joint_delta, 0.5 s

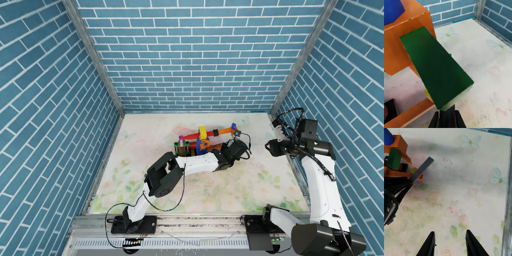R joints -15 62 68 -61 -18 -23, 274 -321 258, 59 15 -79, 24 -97 0, 34. L joints -63 127 97 -6 -32 -22, 351 -186 149, 78 -37 -50, -42 -91 2, 17. Camera -123 35 861, 64 0 -77, 0 -100 -1

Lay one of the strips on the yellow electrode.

R500500500502500500501 L514475463504492504483
